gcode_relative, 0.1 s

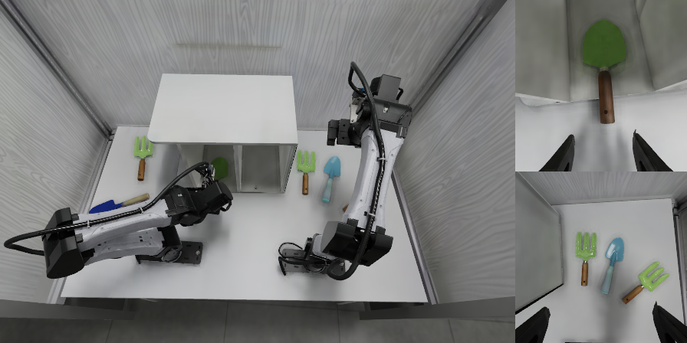R 278 -275 304, 46 1 -89, 0 -100 -1, 92. L 171 121 95, 63 0 -78, -5 -100 -5, 50. Camera -183 -45 904, 49 2 -87, 7 -100 2

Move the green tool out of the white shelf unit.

T2 G91 G1 X1.1 Y-0.6 Z-2.6 A-0.2 B0.0 C0.3 S49.7
